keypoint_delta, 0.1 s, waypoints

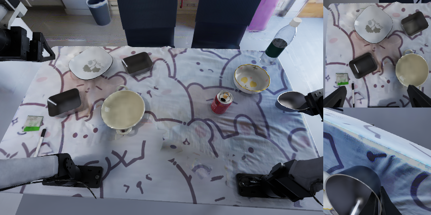R 517 562 277, -10 96 27, 32 29 -90, 4. L -348 309 323, 4 89 46, 100 -2 -5, 92. Camera 617, -2 89 46, 100 3 0

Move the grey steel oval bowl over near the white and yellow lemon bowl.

R499500500501499500499497508
